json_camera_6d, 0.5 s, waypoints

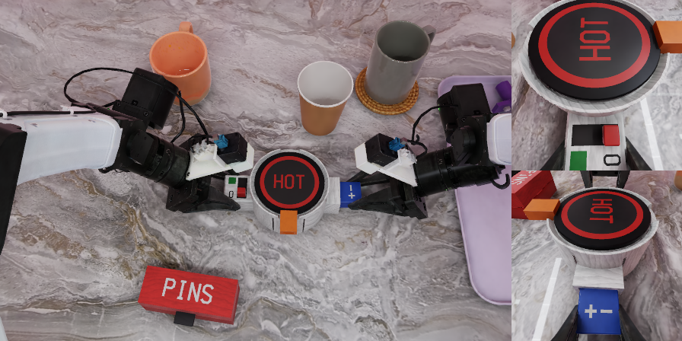R 150 34 758, -84 27 46, -2 -87 49, 34. L -37 31 768, 76 36 54, -7 87 -48, 44. Camera 723, -2 -45 -89
{"right": {"position": [0.150, 0.034, 0.758], "rotation": [-0.536, -0.404, -0.741, -0.017, -0.873, 0.488], "gripper": 0.034}, "left": {"position": [-0.037, 0.031, 0.768], "rotation": [0.641, -0.335, -0.690, -0.066, 0.872, -0.485], "gripper": 0.044}}

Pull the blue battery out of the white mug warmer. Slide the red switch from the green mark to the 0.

{"right": {"position": [0.151, 0.025, 0.767], "rotation": [-0.591, -0.373, -0.715, 0.028, -0.895, 0.444], "gripper": 0.023}, "left": {"position": [-0.067, 0.032, 0.782], "rotation": [0.706, -0.313, -0.636, -0.036, 0.880, -0.474], "gripper": 0.000}}
